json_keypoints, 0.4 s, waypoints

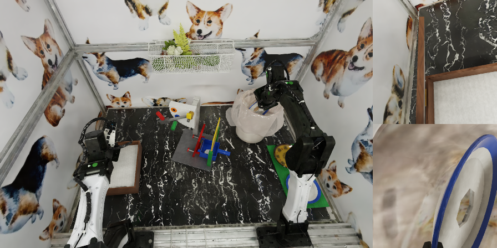R 535 -291 244, 58 1 -81, -74 -40 -54, 4. L 322 387 231, 78 25 -57, 0 -92 -39, 28. Camera -128 69 894, 63 -1 -77, -3 -100 -1
{"right": {"points": [465.0, -292.3, 342.1, 543.7, -286.1, 251.0, 525.6, -295.8, 237.9]}, "left": {"points": [228.6, 357.7, 300.1, 322.5, 365.1, 222.0, 322.3, 409.1, 240.5]}}

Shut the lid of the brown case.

{"right": {"points": [464.5, -290.9, 342.1, 541.6, -285.4, 249.8, 526.7, -293.4, 239.0]}, "left": {"points": [228.6, 298.3, 253.8, 320.5, 333.8, 181.3, 320.3, 368.5, 213.6]}}
